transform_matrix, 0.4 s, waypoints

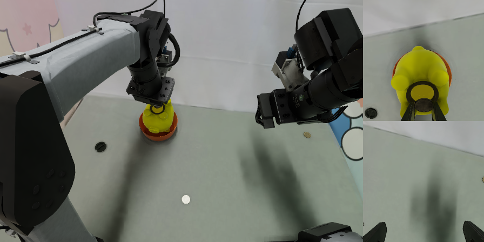R 264 -185 195, 36 3 -93, 8 -100 0, 88. L 368 95 132, 22 -9 -97, -35 -94 1, 21. Camera 3 49 561, 57 -4 -82, -4 -100 1
right matrix: 0.929 0.084 0.361 0.264 0.079 -0.996 0.030 -0.185 0.362 0.000 -0.932 0.195; gripper: 0.088
left matrix: 0.911 -0.349 0.221 0.368 -0.337 -0.937 -0.088 0.095 0.238 0.006 -0.971 0.132; gripper: 0.021

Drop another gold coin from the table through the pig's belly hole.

right matrix: 0.928 0.085 0.362 0.264 0.079 -0.996 0.031 -0.185 0.363 0.000 -0.932 0.195; gripper: 0.084
left matrix: 0.911 -0.346 0.225 0.369 -0.335 -0.938 -0.084 0.096 0.241 0.001 -0.971 0.133; gripper: 0.014
